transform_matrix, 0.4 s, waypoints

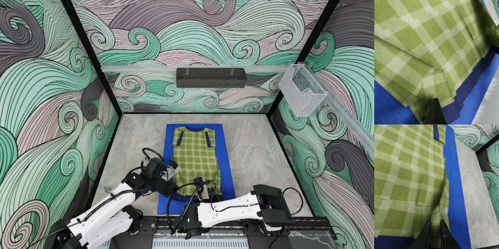R 117 -46 158, 80 -29 -53, 3 -86 51, 11. L 135 109 124, 11 -65 -75, -56 -67 50, 0. Camera -135 57 899, 65 0 -76, 0 -100 0
right matrix: 0.600 0.026 0.800 0.117 0.419 -0.862 -0.286 -0.046 0.682 0.507 -0.528 0.158; gripper: 0.011
left matrix: 0.822 -0.558 0.110 0.135 -0.364 -0.665 -0.652 0.109 0.437 0.496 -0.751 0.124; gripper: 0.000

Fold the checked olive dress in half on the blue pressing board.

right matrix: 0.606 0.026 0.795 0.117 0.414 -0.864 -0.287 -0.046 0.679 0.503 -0.534 0.158; gripper: 0.055
left matrix: 0.826 -0.556 0.098 0.135 -0.373 -0.667 -0.645 0.109 0.424 0.496 -0.758 0.124
